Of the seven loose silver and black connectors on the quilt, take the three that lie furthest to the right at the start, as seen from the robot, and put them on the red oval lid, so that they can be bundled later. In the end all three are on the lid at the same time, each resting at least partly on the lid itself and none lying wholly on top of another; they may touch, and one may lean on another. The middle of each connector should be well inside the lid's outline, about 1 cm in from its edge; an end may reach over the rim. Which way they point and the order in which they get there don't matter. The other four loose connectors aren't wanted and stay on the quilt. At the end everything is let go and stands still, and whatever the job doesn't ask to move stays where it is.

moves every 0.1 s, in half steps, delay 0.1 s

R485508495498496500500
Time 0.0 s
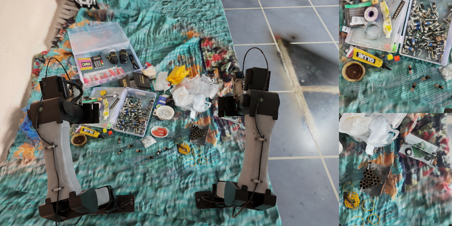C560 R559667352497588548600502503092 L423667346497588548600501505093

R469516491496492497500
R433540478491476492500
R404552467490464488500
R391566459487452484487
R391576459483448481487
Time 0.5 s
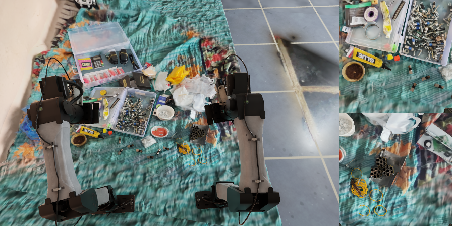C560 R543678348491592537597499525086 L423667346497588548600501505093

R395588462479442478481
R400594465480438476487
R404604469478432476481
R408614470476430476487
R414620471476430476481
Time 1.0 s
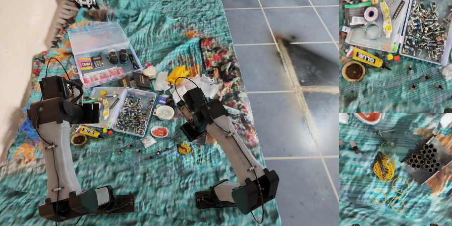C560 R520699340491598516575496566055 L423667346497588548600501505093

R418624472475430478486
R429626474479438480485
R437628475482444485492
R459598479490462490500
R474572483493478495500
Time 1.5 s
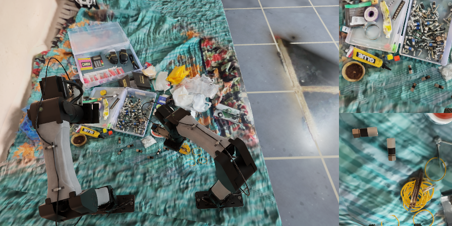C560 R505726335501600500545500589034 L423667346497588548600501505093

R487534492498490498500
R493514495498494500500
R495506495
R496504497
R496504497
R496504497
R496504497
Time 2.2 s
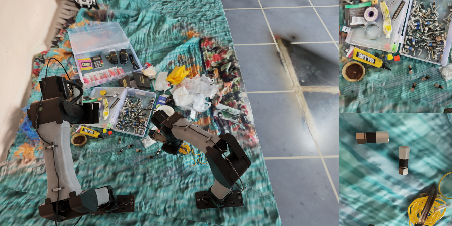C560 R504730334501600499542500591034 L423667346497588548600501505093

R496504497
hold
hold
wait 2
R482528511500502500500
R462558522500506500500
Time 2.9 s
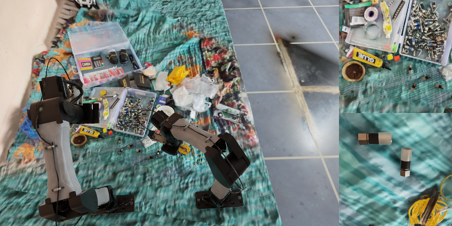C560 R502731335501600500541500591034 L423667346497588548600501505093

R464564518498508498500
R474550512498510498500
R484526511502510500500
R488520512502508500500
R492516511500506500500
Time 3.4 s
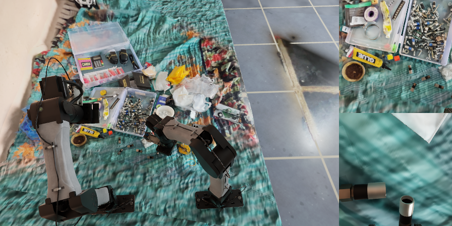C560 R496742338501600499542500591034 L423667346497588548600501505093

R492518509
R492520511
R490526512
R490530512
R492532509
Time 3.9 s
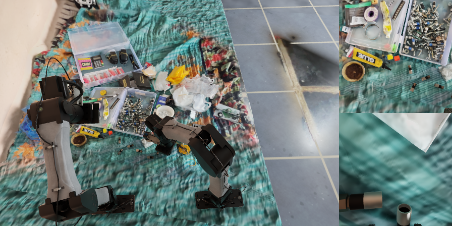C560 R495743339500600500542500591034 L423667346497588548600501505093

R500520500496506497465
R500500500500500500465
R500500500500500500489
R500500500500500500492
R500500500500500500492
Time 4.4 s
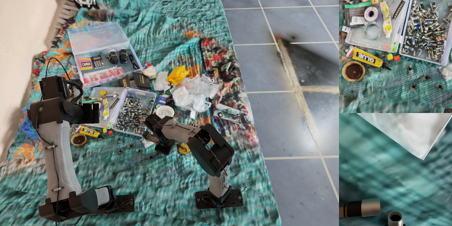C560 R495743339500600500542500591009 L423667346497588548600501505093

R497480504500500498492
R495460507499500496492
R481436529500530498492
R462418558508560503492
R455434574510592504492
R461456576508612503492
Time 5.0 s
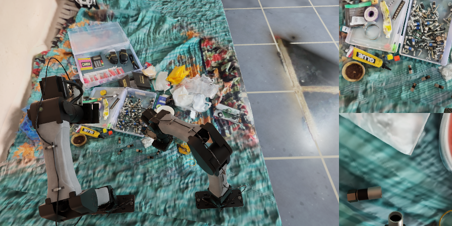C560 R491734342503600498557501582009 L423667346497588548600501505093

R467478574506624501492
R471486574504630501492
R469488578506632501492
R468490580506634503492
R471492572506616503492
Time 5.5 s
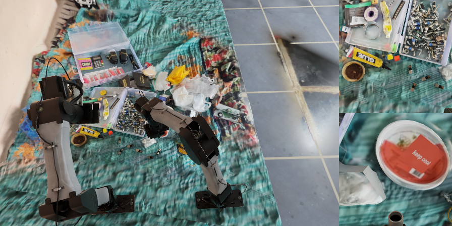C560 R485734354502600497597499523009 L423667346497588548600501505093

R476492567506598503492
R486490546504566503492
R495486532504542503492
R501484520504526503492
R501484518504516503492
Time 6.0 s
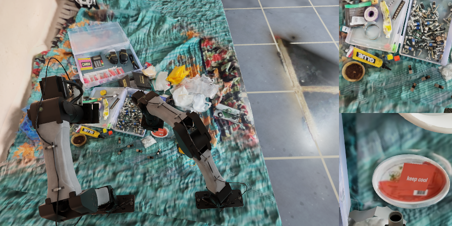C560 R482735360501600497599498486009 L423667346497588548600501505093

R501484518504512501492
R501484518504510501492
R501488516504508501492
R504496511
R503500505
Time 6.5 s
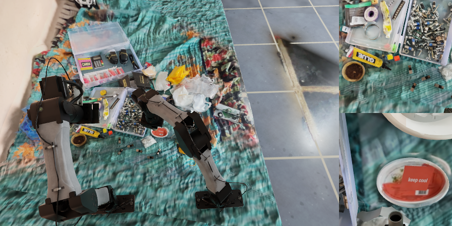C560 R481733362500600498598500480009 L423667346497588548600501505093

hold
hold
hold
hold
hold
hold
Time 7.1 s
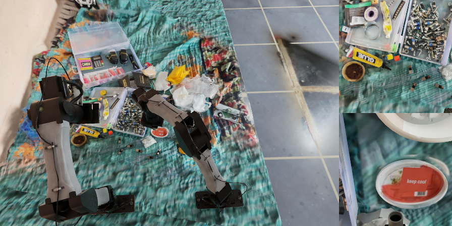C560 R482733362501600498598499480009 L423667346497588548600501505093

hold
R501520504
R505540509
R505558509
R509570506
R511566498495498495492
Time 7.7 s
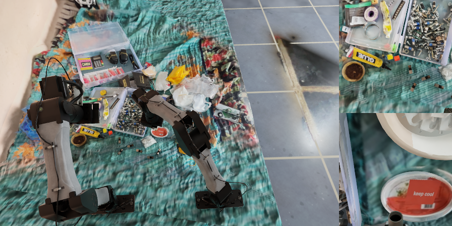C560 R481738365499600500598501479009 L423667346497588548600501505093

R509554495494498497492
R509536493
R509528493
R510520491
R510516488496496497491
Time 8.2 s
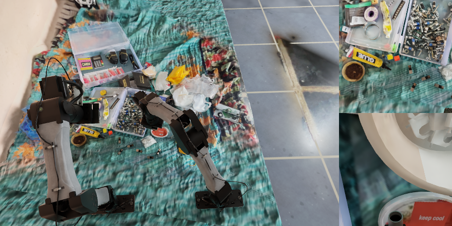C560 R480743366500600500598500478009 L423667346497588548600501505093

R510514488496496497491
R510514488496496497491
R510514490
R510514490
R510512490496496497514
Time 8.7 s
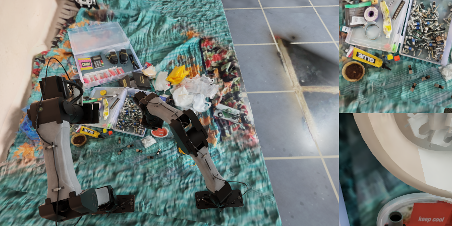C560 R481744366500600499598500479009 L423667346497588548600501505093

R507506493496498497509
R508484491498498500507
R510466488
R517434462500504500500
R520402441504510503500
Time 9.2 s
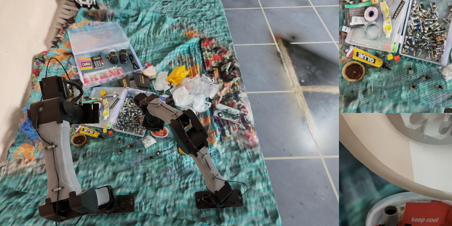C560 R484745362503600495598496480018 L423667346497588548600501505093

R521398412507520505508
R516412393511530508508
R518448373507534505512
R518472371505540505508
R516484393503536505500
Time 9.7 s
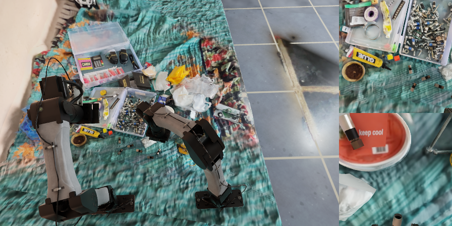C560 R491733340503600496595496469033 L423667346497588548600501505093

R510484417503532505500
R501484456505522507500
R495484479505516507500
R491484492505510507500
R491482494503506507500
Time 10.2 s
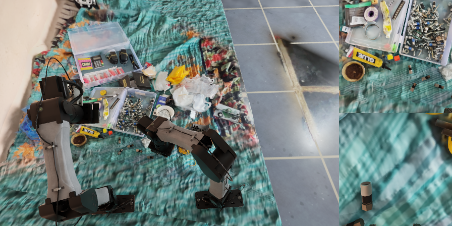C560 R493733330503600497591496458033 L423667346497588548600501505093

R491482494503504505500
R491482494503504505500
R492484497503504505500
R496488499
R498494500
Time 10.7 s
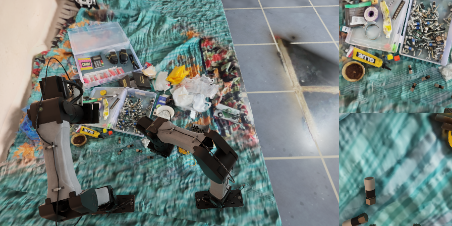C560 R492731329501600499590498456033 L423667346497588548600501505093

hold
hold
hold
R490528510
R480554521500496502500
R482570523
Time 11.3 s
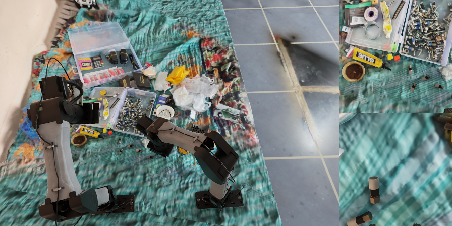C560 R489732332497600502589503455033 L423667346497588548600501505093

R494580513491496490500
R503568507491496490500
R503556507493498493500
R503544505495498495500
R506540503495498495500
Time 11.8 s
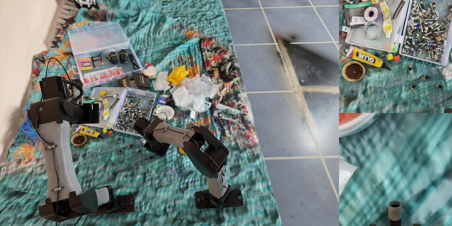C560 R486741334498600501590502456033 L423667346497588548600501505093

R508538501495498495500
R510536500495498495500
R515522494493498493467
R520508489493498493467
R517490495493498493489
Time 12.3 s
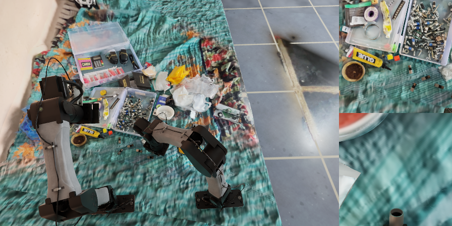C560 R485742334498600501590502456008 L423667346497588548600501505093

R513474498495498495492
R502448527498478500492
R488422557503456505492
R488432581505432509492
R498460593503414507492
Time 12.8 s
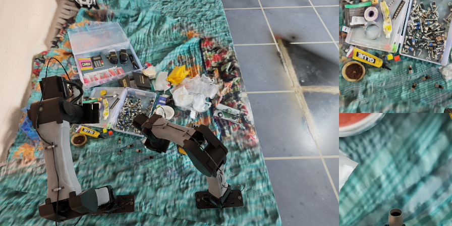C560 R487732338501600499595498469008 L423667346497588548600501505093

R511496593500404502492
R515522592496396497492
R515532580497408495492
R511532569496420497492
R506524546496446497492
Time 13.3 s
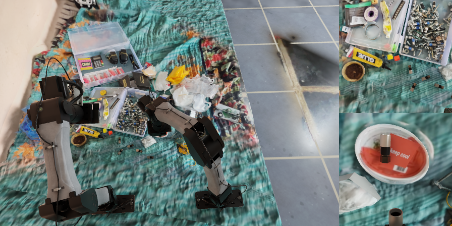C560 R489732355500600500598500520008 L423667346497588548600501505093

R504518527496466497492
R502514514496482499492
R500514512498490500492
R502514513498494500492
R503514509
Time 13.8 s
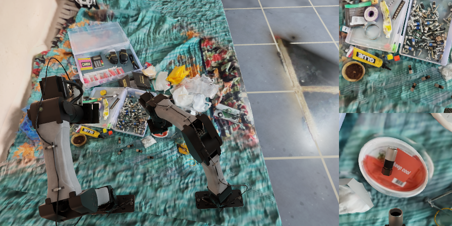C560 R489732357501600499594500533008 L423667346497588548600501505093

R503512509
R501508506
R499502504
hold
hold
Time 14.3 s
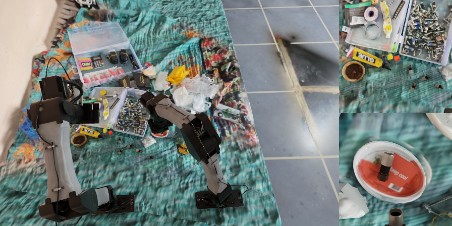C560 R490734358501600499594499534009 L423667346497588548600501505093

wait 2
R499518504
R498536510
R498550512
R501558508
R502552500
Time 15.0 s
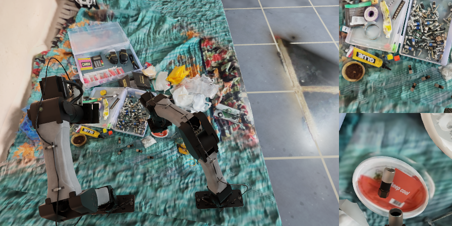C560 R488739362500600501594500534009 L423667346497588548600501505093

R505546495495498495492
R508536491495498495492
R508530491
R508518491496500497514
R508510489498500498510
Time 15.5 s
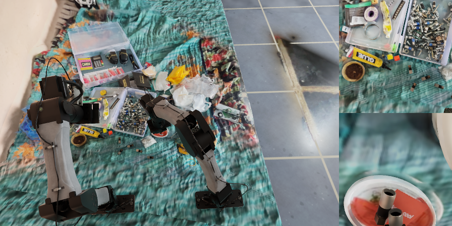C560 R488744363501600500594500534011 L423667346497588548600501505093

R513490484498500498506
R516472478
R514440452498480498500
R510408431500462500500
R500406415503432505505
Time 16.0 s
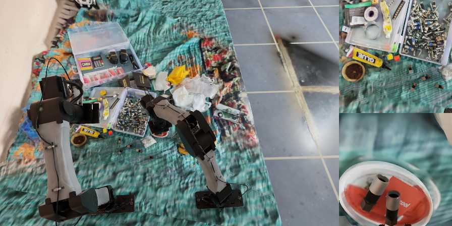C560 R491739358504600496592498539018 L423667346497588548600501505093

R486426404505410507505
R488460394502396502509
R494482393498390498506
R496490392500388498508
R496492392500386500506
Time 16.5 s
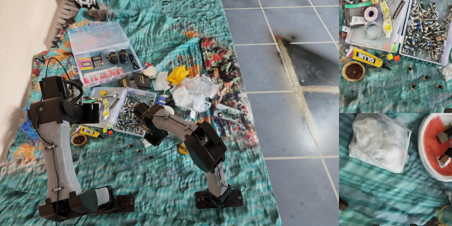C560 R487730340503600498553500585030 L423667346497588548600501505093

R494494402502402502500
R494496418501420504500
R501498445502450502500
R505496468502472502500
R507494485502486502500
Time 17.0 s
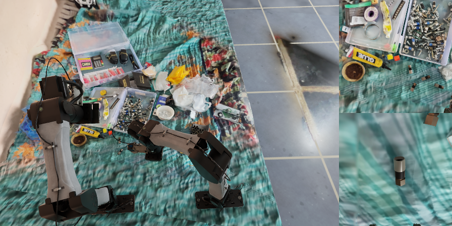C560 R484731327504600499509501600033 L423667346497588548600501505093

R506494487502492502500
R506494487502496502500
R506492487
R504494490
R503496494
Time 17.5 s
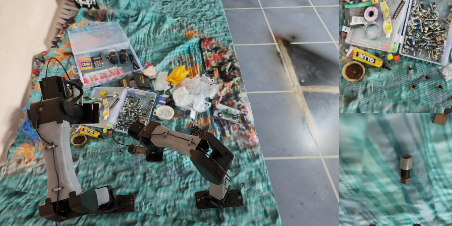C560 R485730326502600499506501600033 L423667346497588548600501505093

R503500496
hold
hold
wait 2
R481526505500498500500
R462554510
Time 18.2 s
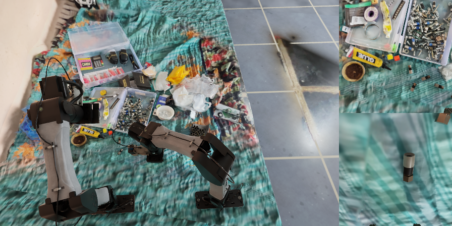C560 R484730326501600500506500600033 L423667346497588548600501505093

R460570509
R471580505495500491500
R479560507497500493500
R485546508
R491536507
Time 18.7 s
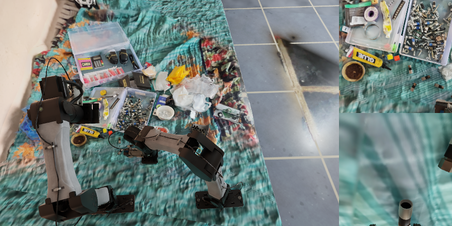C560 R477740327500600501503499600033 L423667346497588548600501505093

R493534507497504495500
R495530505497504495500
R495528505
R500516502497504495466
R504504499497502495466
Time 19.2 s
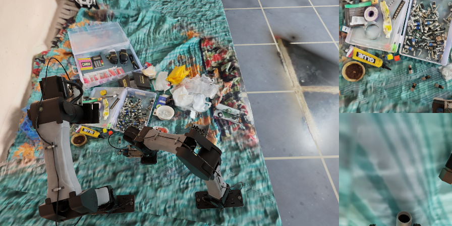C560 R476741327500600500503500600010 L423667346497588548600501505093

R501484504499502496489
R499464508499504496491
R501440543502526500491
R505422578505548505491
R520438599507578505491
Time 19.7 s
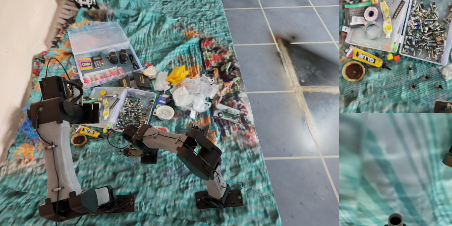C560 R479735329504600497510502599009 L423667346497588548600501505093

R531458607507600505491
R536480597506612503491
R537494592502618500491
R539508592500620498491
R541520592498622498491
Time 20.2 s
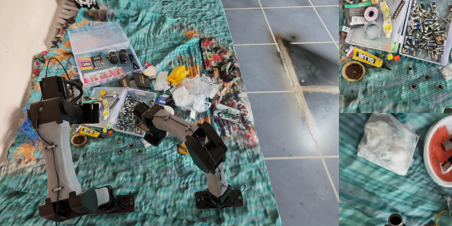C560 R487729348500600500568500573009 L423667346497588548600501505093

R540528584496606497491
R536528575498590498491
R520520550498558498491
R509516530498534498491
R500510522500520498491
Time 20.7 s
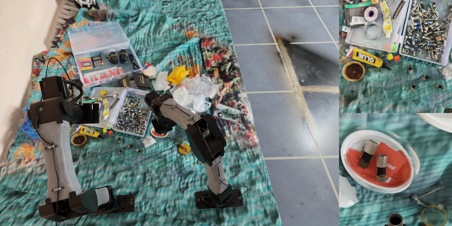C560 R495732358500600498595500532009 L423667346497588548600501505093

R499510518500512498491
R499510518500510498491
R499510518498508498491
R502510514498506498491
R503506507
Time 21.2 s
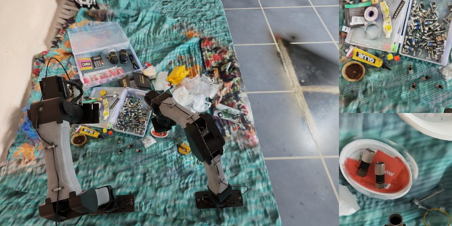C560 R494733359500600498596500528009 L423667346497588548600501505093

R504502503
R504500503
hold
hold
hold
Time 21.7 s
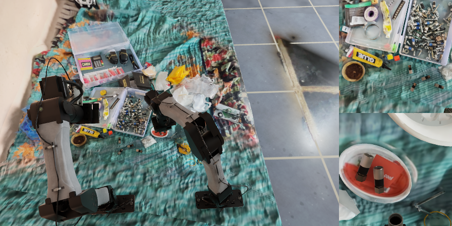C560 R494734360501600498596500527009 L423667346497588548600501505093

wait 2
R499518506
R498536514
R497552516
R495558515
R496548510
R499542504
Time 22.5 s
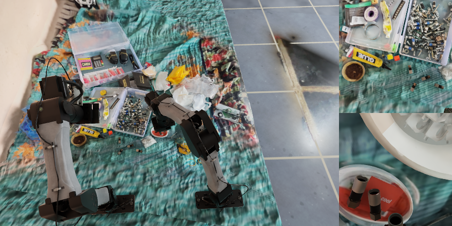C560 R493742363501600499597500526009 L423667346497588548600501505093

R500530500
R500522498
R503512494500498500514
R505506493500498500509
R509484485498498500506
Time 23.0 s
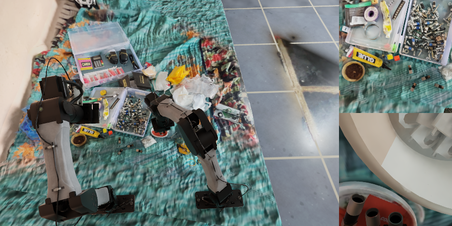C560 R492745364501600499597500526019 L423667346497588548600501505093

R514466480
R516416476500498500523
R514368480504498503523
R500352498513498508530
R490362512518498513519
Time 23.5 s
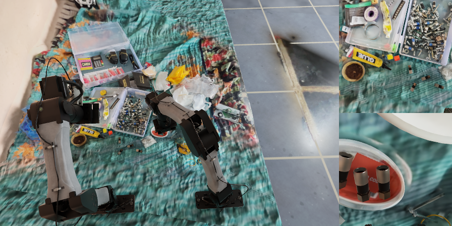C560 R496732359505600493597497526050 L423667346497588548600501505093

R492414509512498510509
R495456503507498505500
R498476500505498505500
R498480500505498505500
R498480500505498505500
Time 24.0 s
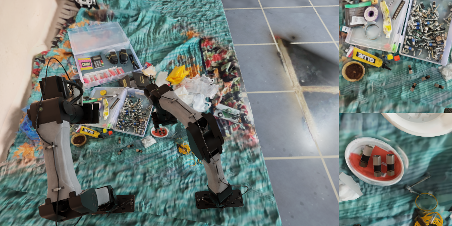C560 R495724360503600496597498526058 L423667346497588548600501505093

R498480498505498505500
R500480498504498503500
R501484496
R500492498
hold
hold
